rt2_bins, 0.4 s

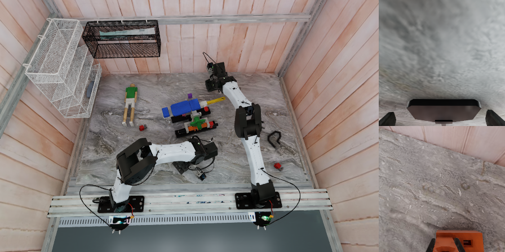R 644 -137 48, 62 22 -75, 33 -94 -1, 18. L 195 20 18, 29 24 -93, -66 75 -1, 88. Camera -148 -5 966, 49 0 -87, -2 -100 -1

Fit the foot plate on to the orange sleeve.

0 128 128 128 128 128 128 255 128 128 130 129 128 129 11
